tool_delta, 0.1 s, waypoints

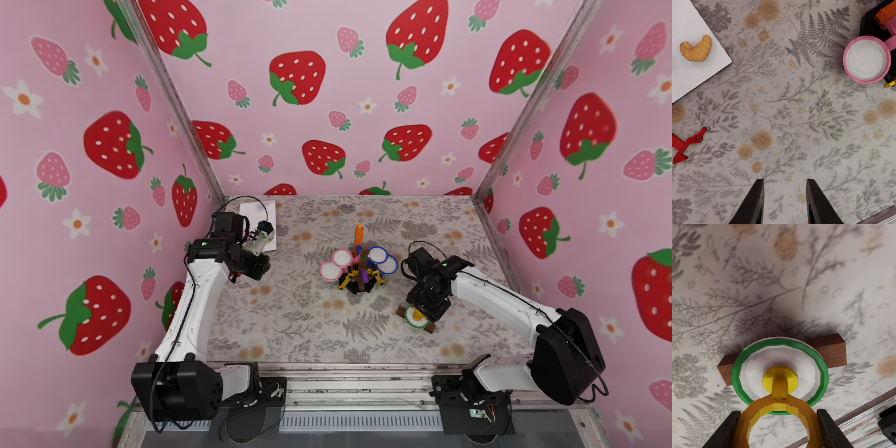R 250 800 314, -2 100 2, 70 3 -71, 49. L -217 681 403, 22 89 40, 90 -2 -44, 30. Camera 886, -1 78 63, 100 1 0

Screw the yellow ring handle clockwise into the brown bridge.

R500502505499500582457 L500501500500500500499
